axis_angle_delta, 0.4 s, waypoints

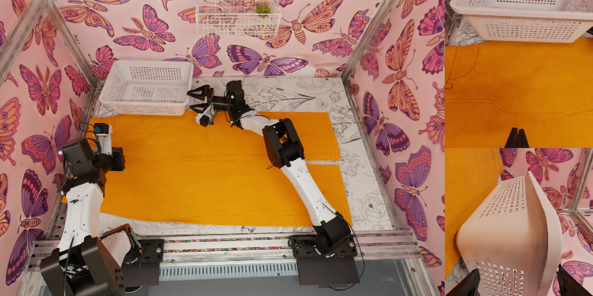R 549 125 83, 19 98 -4, 7 2 100, 77. L 295 356 135, 78 -9 -61, -7 -100 6, 0. Camera -126 35 871, 50 -3 -87, -3 -100 1

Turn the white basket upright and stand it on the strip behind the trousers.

right position: 0.1 0.1 1.6; rotation: 0.78 -0.62 0.00 1.9; gripper: 7.8
left position: 0.0 0.0 0.0; rotation: 0.13 -0.42 0.90 0.1
